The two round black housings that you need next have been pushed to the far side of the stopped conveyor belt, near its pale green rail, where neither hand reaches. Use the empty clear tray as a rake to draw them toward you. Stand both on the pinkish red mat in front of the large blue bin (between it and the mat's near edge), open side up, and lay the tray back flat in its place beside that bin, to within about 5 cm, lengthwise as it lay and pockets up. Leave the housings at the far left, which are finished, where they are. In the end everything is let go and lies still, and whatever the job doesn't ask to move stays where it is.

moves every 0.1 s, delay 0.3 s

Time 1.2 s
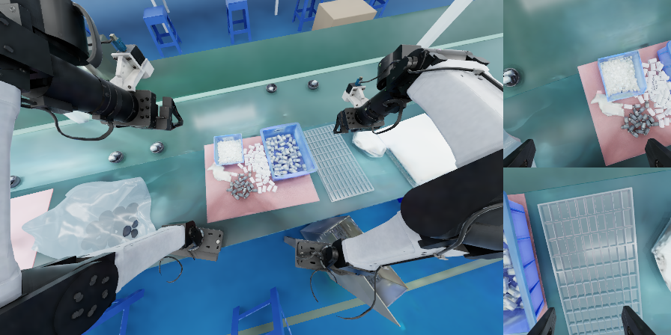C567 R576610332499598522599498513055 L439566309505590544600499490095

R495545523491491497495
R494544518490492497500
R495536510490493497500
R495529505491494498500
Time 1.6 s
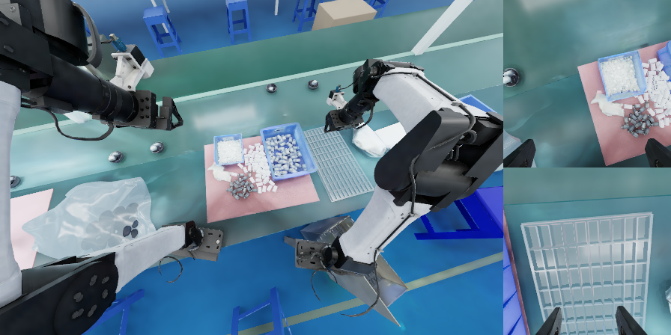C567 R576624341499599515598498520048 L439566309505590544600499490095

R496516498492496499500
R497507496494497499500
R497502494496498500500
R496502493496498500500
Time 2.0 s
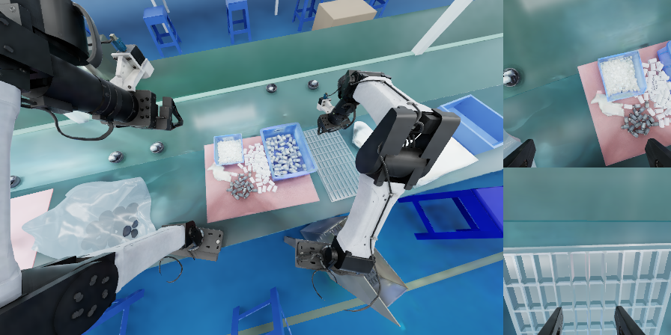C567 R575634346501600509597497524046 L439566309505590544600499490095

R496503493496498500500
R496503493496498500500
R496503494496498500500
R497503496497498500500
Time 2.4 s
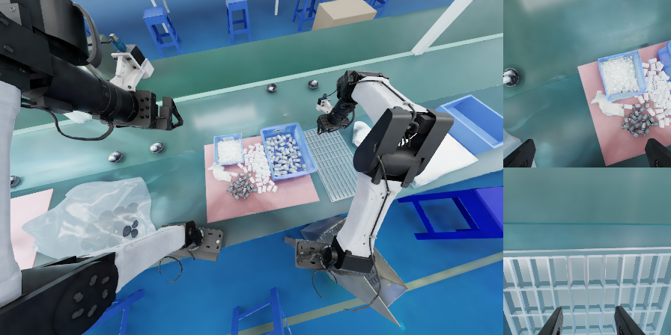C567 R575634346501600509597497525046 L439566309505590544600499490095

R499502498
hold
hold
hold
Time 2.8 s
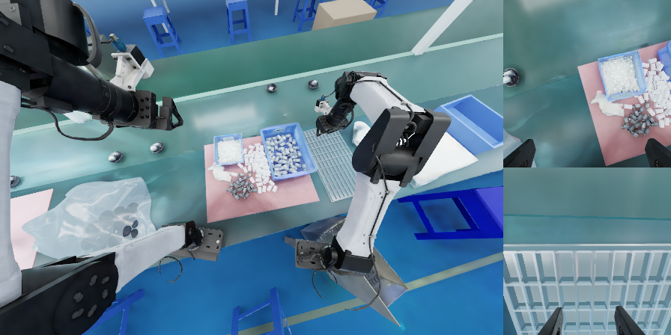C567 R574634345501600505596498527046 L439566309505590544600499490095

hold
hold
hold
R503503501
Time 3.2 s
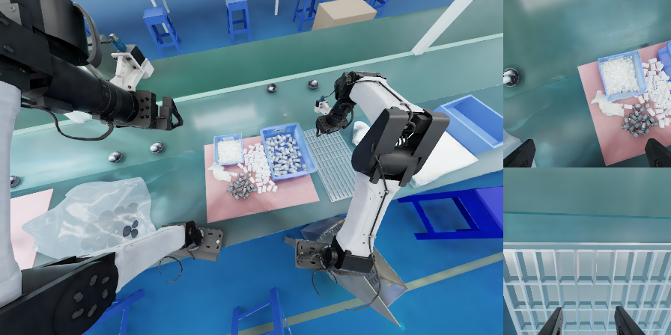C567 R574635345501600505596498527046 L439566309505590544600499490095

R506505501501501500500
R506505501
R505503501
R504503499
R503504499
R503504498
R504504498
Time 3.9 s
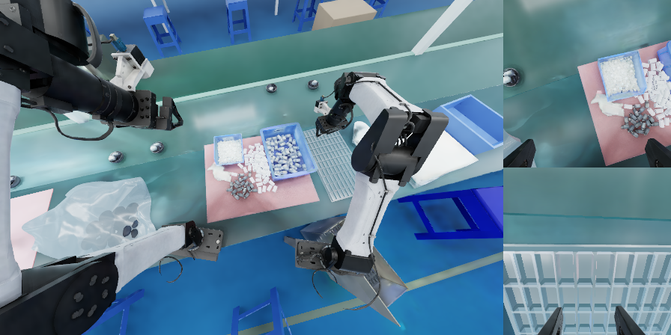C567 R574635345501600505596498527046 L439566309505590544600499490095

R503503498
R503500499
R502499500
R501498500
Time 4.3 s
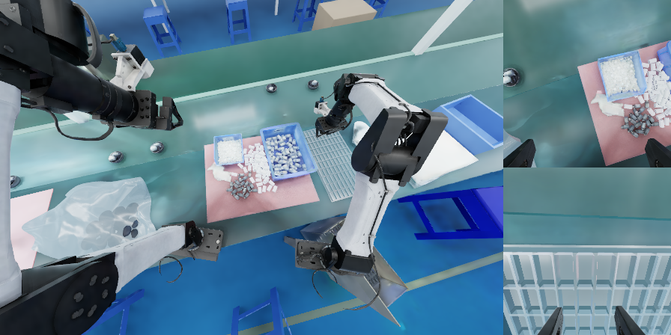C567 R575636345501600505596498527046 L439566309505590544600499490095

R500497501
R500497500
R500497500
R500497500
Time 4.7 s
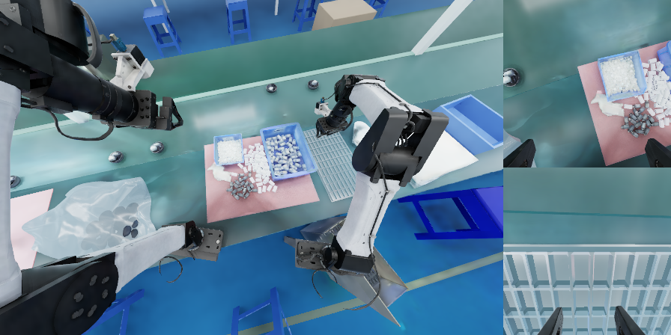C567 R575637344501600505596498527046 L439566309505590544600499490095

R500497500
R500497500
R500497500
R500497501
R500497501
R500497501
R500497501
R500497501
R500497501
R500498501
R500498501
R500501501
R501504501
R501505501
R500507500
R500510500
R499510499
R500510500
R500511500
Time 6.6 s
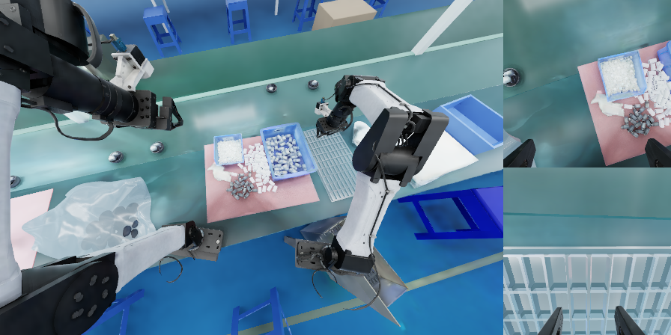C567 R576638345501600505596498527046 L439566309505590544600499490095

R499511500
R499510500
R499507500
R499507500
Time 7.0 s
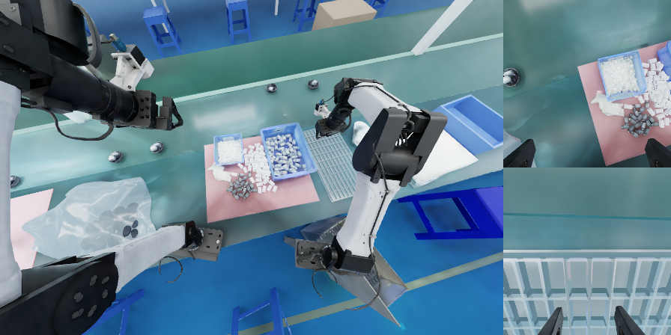C567 R576640345501600506596498527046 L439566309505590544600499490095

R499507499
R499507498
R499507498
R499507498498500500460
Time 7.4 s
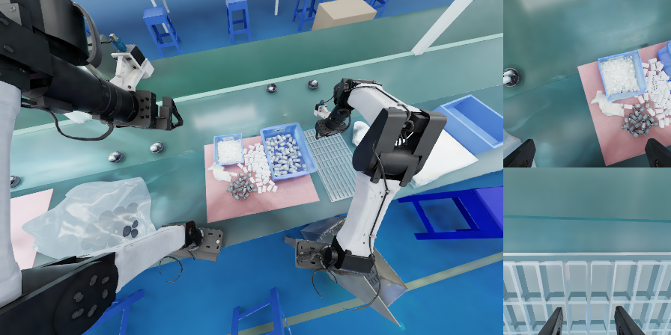C567 R576640345501600506596497527046 L439566309505590544600499490095

R499505499499500500460
R500505499499500500464
R500505499499500500464
R500505499499500500464
R500505499
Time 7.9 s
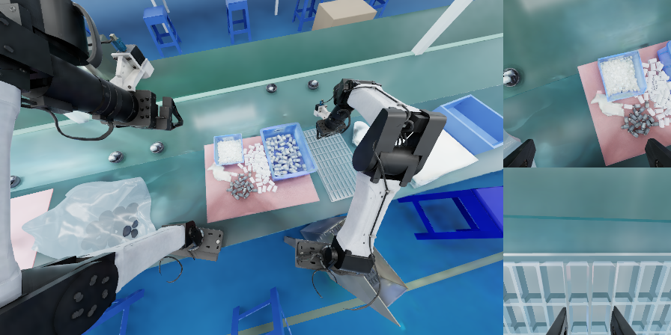C567 R576640345501600506596497527036 L439566309505590544600499490095

R500505499
R500505499
R500504499
R500504499
R500504499
R500504499
R500504499
R500504499
R500504499
R500500500
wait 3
R499492500501500500490
R499485500502500501490
R498468500506500502490
R496452500509500503490
R496432501516500505490
R497411505524500506490
R499419508522500504490
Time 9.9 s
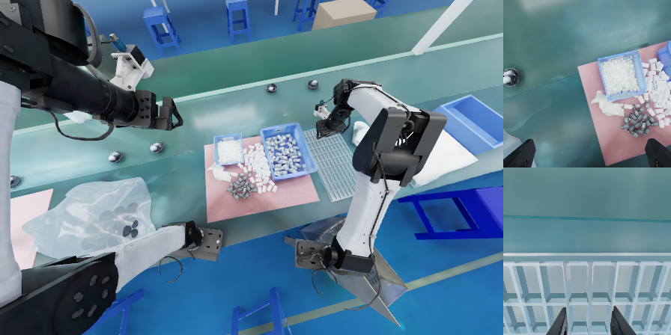C567 R575639344500600507596499527036 L439566309505590544600499490095

R499416512525500505490
R497420512526499506490
R496418508528499507490
R497429507523499505490
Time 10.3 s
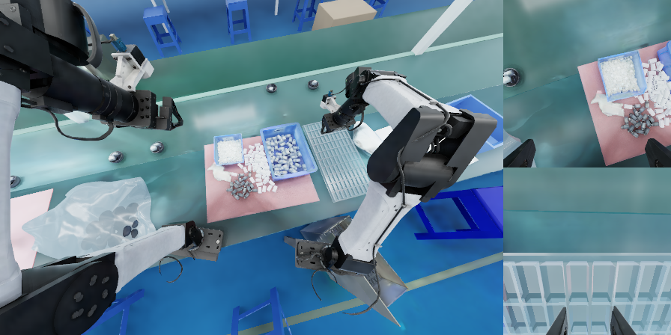C567 R575623345496598522597498525036 L439566309505590544600499490095

R497422510526499505490
R496421511528499505490
R495417509530499506490
R496427508526500505490
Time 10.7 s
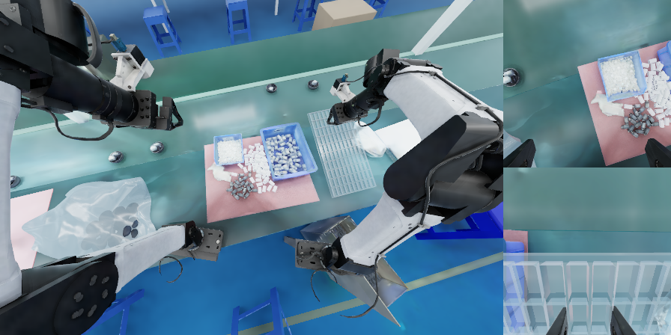C567 R575610346491592538597499525036 L439566309505590544600499490095

R496423510528500505490
R495422510529500506490
R495421508529500507490
R496416508531500506490
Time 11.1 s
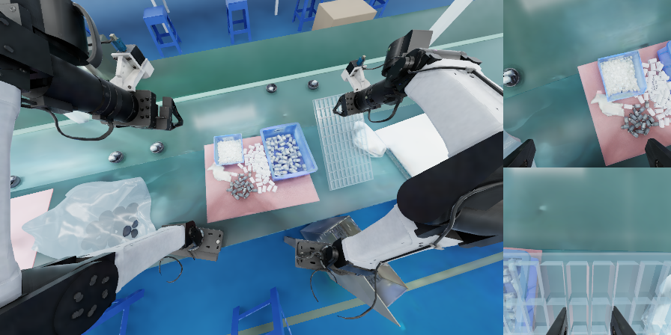C567 R574596348487582556597499525036 L439566309505590544600499490095

R496428507526500505490
R495436505522499504490
R496443504519499503490
R496450501516500502490
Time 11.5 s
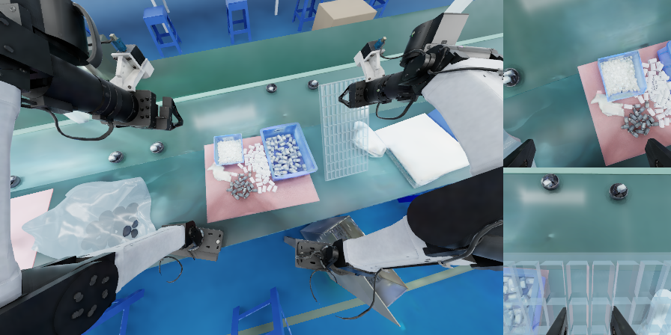C567 R574584350483570569597499524036 L439566309505590544600499490095

R497452499515500501490
R497454498513500501490
R497455498513500501490
R497456498512500500490
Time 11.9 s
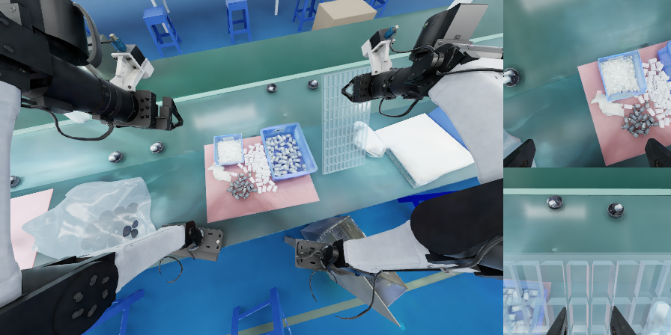C567 R574582352482566573597500524036 L439566309505590544600499490095

R497457497512500500490
R498460497511500500490
R498469498509500500490
R500483500505500500490
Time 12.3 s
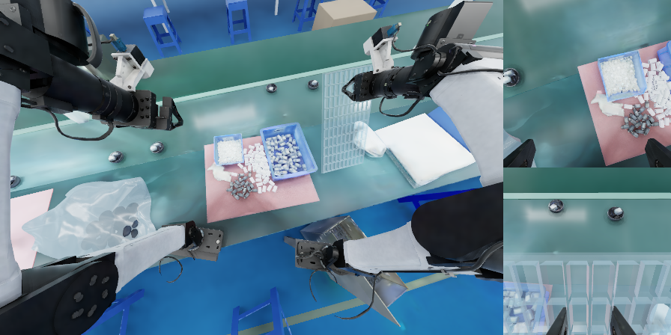C567 R573578351481564575597500524036 L439566309505590544600499490095

R500496502
R501502502
R501502502
R501502502
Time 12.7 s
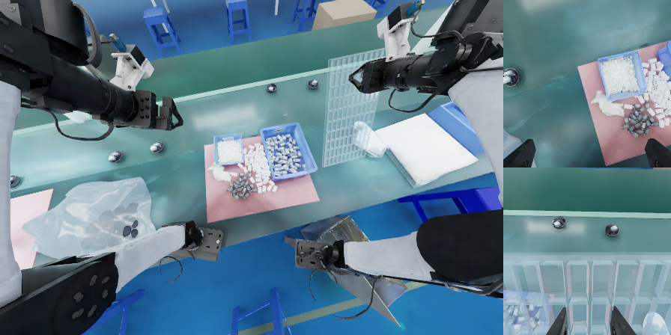C567 R573570351481557580597498524036 L439566309505590544600499490095

R501502502
R501503502
R501504501
R501505501
R501505501
R501504501
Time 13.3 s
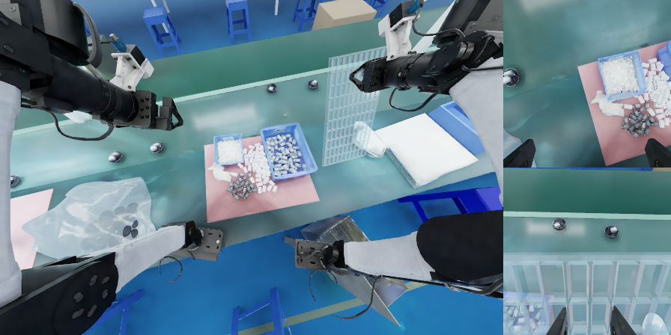C567 R573569351481557580597498524036 L439566309505590544600499490095

R500503500
R500501500
hold
hold
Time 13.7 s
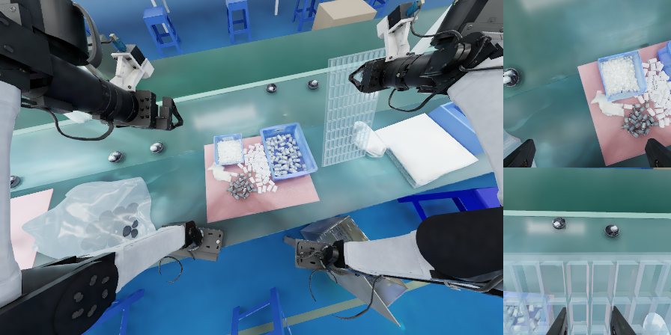C567 R573570351481557580597498524036 L439566309505590544600499490095

R499495503503500500490
R499489506505500501490
R497478514512500503490
R495469519517500505490
R493459526523499506490
R490455528526499507490
R489454530527499508490
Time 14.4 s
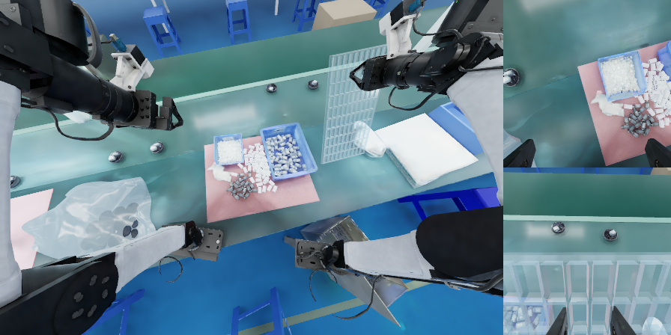C567 R573565355481549585597498523036 L439566309505590544600499490095

R489456530528499508490
R489462529528499508490
R490468527528500508490
R495476523528502507490
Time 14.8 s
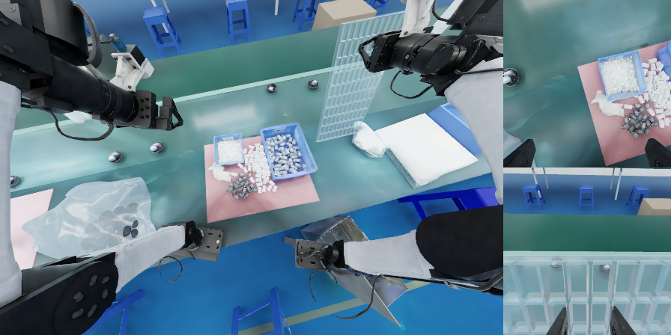C567 R574552363481527594598497521036 L439566309505590544600499490095

R498480520529503506490
R503487514530506505490
R506492511531508505490
R509499508532510505490
